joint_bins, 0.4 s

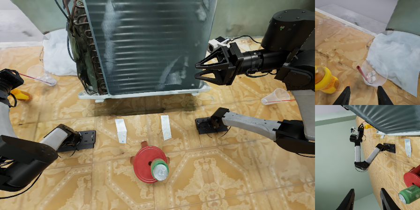R joints 37 53 81 -54 -45 82, 104 -161 417, 8 95 -30, -21 -28 -94, 41. L joints 41 57 41 -14 16 1, 281 574 214, 80 34 -49, 45 -89 11, 41. Camera -82 7 696, 32 -11 -94, -12 -99 7

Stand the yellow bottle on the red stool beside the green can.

128 128 128 128 128 128 114 180 131 84 187 181 163 223
